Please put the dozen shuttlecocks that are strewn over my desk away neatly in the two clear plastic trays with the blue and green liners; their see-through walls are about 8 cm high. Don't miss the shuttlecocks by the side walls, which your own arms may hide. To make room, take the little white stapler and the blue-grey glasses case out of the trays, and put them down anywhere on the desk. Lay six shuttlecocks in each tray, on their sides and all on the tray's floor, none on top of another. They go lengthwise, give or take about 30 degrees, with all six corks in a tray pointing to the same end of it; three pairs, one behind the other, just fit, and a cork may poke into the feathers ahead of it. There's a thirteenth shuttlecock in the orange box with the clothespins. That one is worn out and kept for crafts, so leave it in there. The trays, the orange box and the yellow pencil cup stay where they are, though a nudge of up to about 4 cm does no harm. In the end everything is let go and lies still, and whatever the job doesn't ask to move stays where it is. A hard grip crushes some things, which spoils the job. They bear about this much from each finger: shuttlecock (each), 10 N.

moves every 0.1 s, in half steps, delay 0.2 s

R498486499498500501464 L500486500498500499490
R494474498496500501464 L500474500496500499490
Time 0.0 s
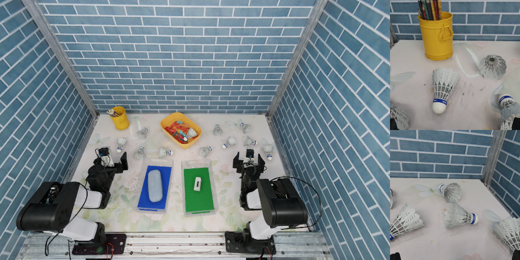C550 R568692370522511597597486480092 L404693372495519598600499505092

R487464494491500502481 L502460499492500498494
R479466494487500502500 L503456503488500498500
R466494488475500505500 L509472498478500498500
R460520480467502507500 L514494494468498497500
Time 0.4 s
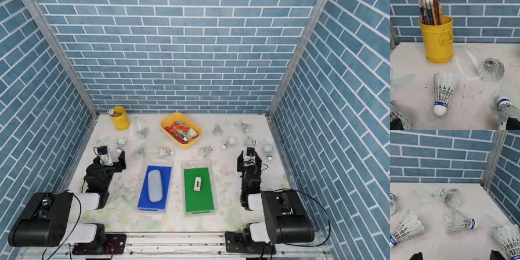C550 R567686369521510597597486480057 L404688372495519598600499505083

R454538474458504506500 L526516483460498494500
R453542469457506506500 L532526476456496493500
R455538468456508508500 L538530470452496494500
R457534464456508508500 L539528466448494493500
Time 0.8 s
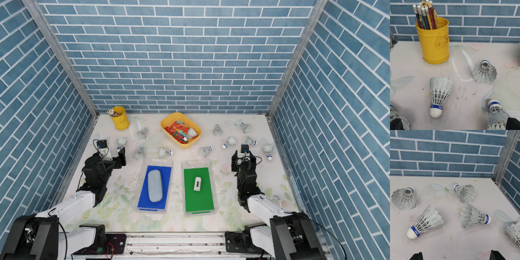C550 R558684367517522596598487486056 L407683371496529596600498504082

R458528460454508507500 L541522462445492494500
R454522457452508507500 L542520456443490493500
R451520454448508507500 L542522450439488494500
R450520450446508507500 L543526446435486495500
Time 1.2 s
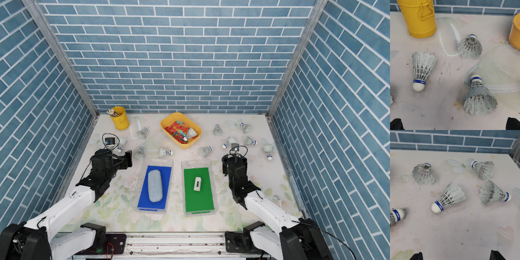C550 R547687363513541590599489491056 L416684368499550587600495504082

R444528443438508506500 L544530442428484495500
R438532435432506505500 L544530436426484497500
R422530426425504507500 L548526429421484497500
R406528416419502511500 L551524421419484499500
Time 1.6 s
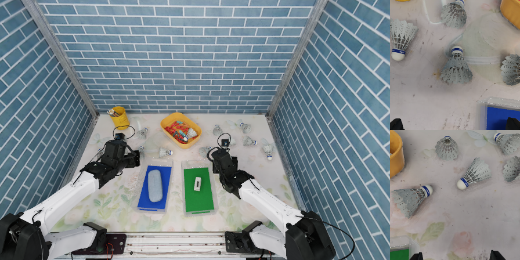C550 R534686359508561578600493495056 L427685363500572569599493507082

R402534410419502511500 L564524413411484498500
R403542404424502511500 L571522402406484499500
R432546413438502504500 L577526396406484499500
R455542428454504501500 L578530388408482502500
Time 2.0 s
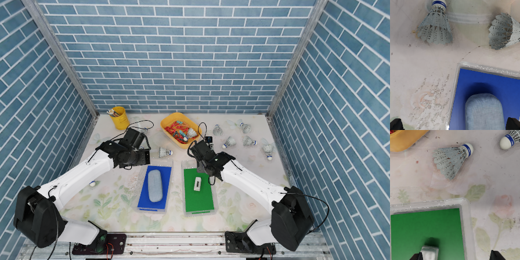C550 R515688352501584554600499500056 L439687357500592539599495514082

R484526449471506500500 L558530396426484503500
R497510468484506499500 L542526410440486505500
R506500481490504497500 L516512434461490505500
R507498485493502496500 L502500457475492505500
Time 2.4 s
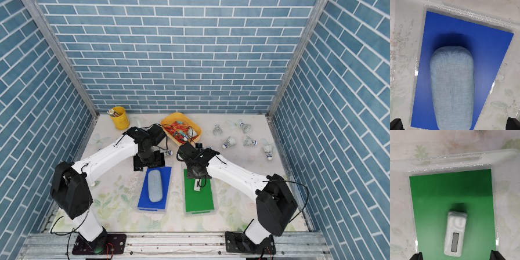C550 R506694344498594535600502500056 L453692347500600503598499519082

R506498487495502496500 L494494471484494504500
R505496489495502496500 L492494477488496505500
R505498491 L494494479490498505500
R504498495 L493494481490498505500
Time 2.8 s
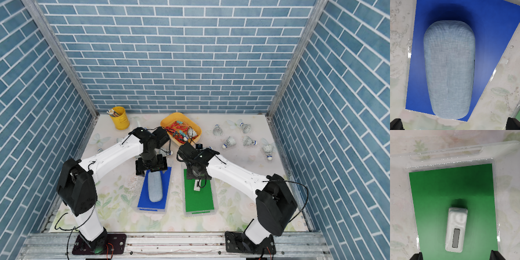C550 R506694342498594533600502499056 L455694343500600494597501522082

R503502497 L494496484493498504500
R502502499 L495500488493500504500
L497502491
L499502496
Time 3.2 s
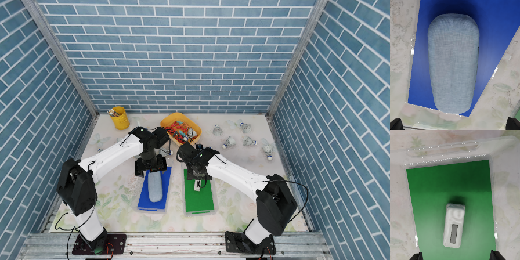C550 R506693342499595532600501498056 L454693341499600491597503523082

hold
hold
hold
hold
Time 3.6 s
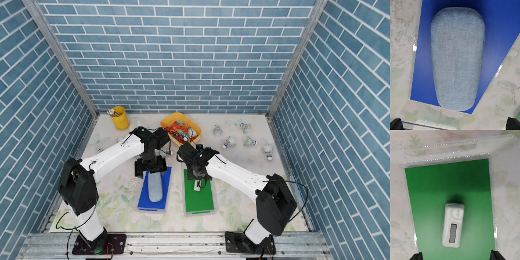C550 R507693341500595532600501498056 L454693340497599489597505523082

R495518496498502501500 L501510502511500491500
R492536491494506505500 L502520501521500485500
R492572491487516509500 L499536496518502489500
R498602491480526513500 L504536499516502494500
R499610496482522511500 L511550512516504494500
R498598501491516510500 L509568511518504497500
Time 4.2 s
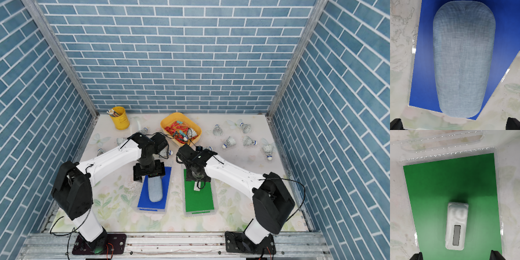C550 R505699340499596528600502495056 L453698337499600491597503523082

R496570507497510510495 L502578513516502496500
R493552508502506509495 L504578520516500496500
R497532510502504507490 L507564525516500496500
R503520505503504505490 L507554525513500498500
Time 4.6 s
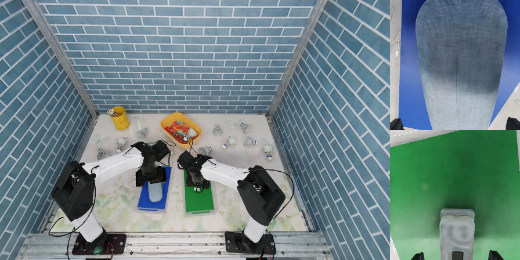C550 R505713339498598521599504488053 L453708336500600493598502521082

R506512502501504502490 L504536520511500497495
R511512499500504500490 L502520515509500498495
R511510497498504499490 L499512510508500500490
R511510497498502499490 L496510507506500502490
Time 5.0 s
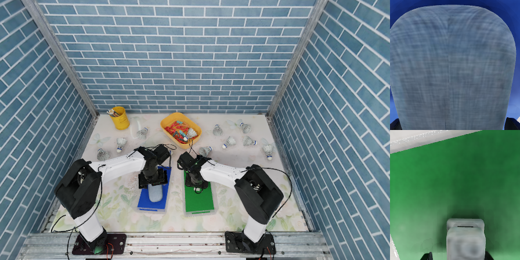C550 R503715340496597523599507488039 L454715338501600497598499521079

R511508497498502499490 L494510507504500501490
R509508497498502499490 L494510505504500501490
R506508495498500499491 L496508505504500501490
R506508495499500498495 L497506503504500501490
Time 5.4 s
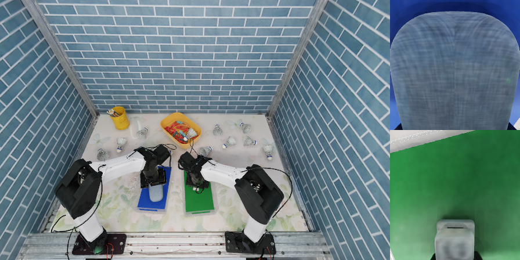C550 R504715340496597523599507487026 L454715338502600498598499521066

R506508495499500498495 L495506503502500501495
R506508495499500498495 L495506503502500501495
R506508495499500498505 L495506503501500502495
R506508495 L495506503501500502505
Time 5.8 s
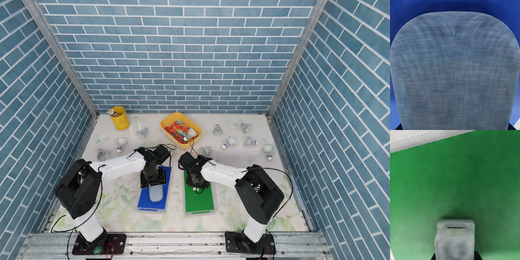C550 R504715340496597523599507487025 L454715338502600498598499521066

R506508495 L495506503
R506508495 L495506503
R506496495 L495506503
R504482495 L495506503
R504456495 L495494503
R504428495 L493480502
R501388496 L493452502
R498358499 L494424505
R505332497 L497384503
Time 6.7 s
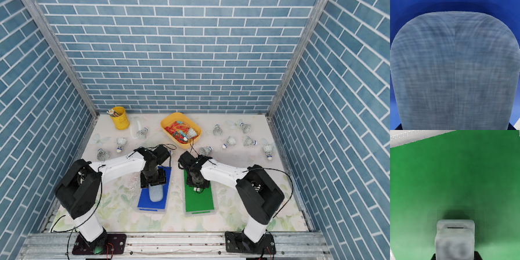C550 R505712339498598521599505486025 L454715338502600498598499521066

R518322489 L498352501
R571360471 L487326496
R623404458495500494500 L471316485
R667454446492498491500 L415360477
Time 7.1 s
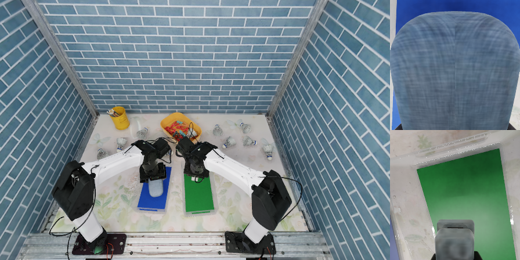C550 R502692342494597524599509487025 L455705340501600500598499521066

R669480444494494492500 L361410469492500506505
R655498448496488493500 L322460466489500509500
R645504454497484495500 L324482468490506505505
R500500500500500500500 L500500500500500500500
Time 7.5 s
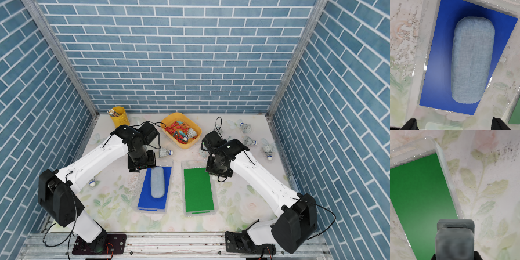C550 R528681337497597524597508479025 L444683343503600503597496524058

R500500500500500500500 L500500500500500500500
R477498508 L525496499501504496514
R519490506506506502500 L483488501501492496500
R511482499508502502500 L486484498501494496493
